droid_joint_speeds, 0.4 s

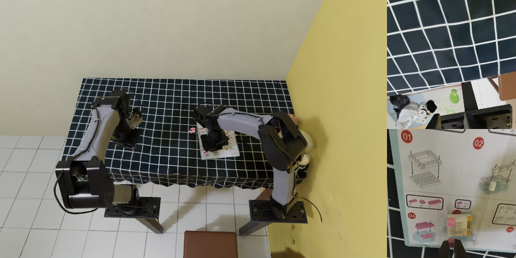R joints 45 110 76 -55 1 30, 245 -35 32, 0 0 -100, 25 -97 0, 7. L joints 3 74 63 -78 1 18, 201 293 137, -1 0 -100, -25 -97 0, 25. Camera -174 30 879, 52 2 -85, 3 -100 -1

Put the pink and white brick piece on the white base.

[0.00, 0.00, 0.00, 0.00, 0.00, 0.00, 0.96, 0.00, 0.00, 0.00, 0.00, 0.00, 0.00, 0.72]
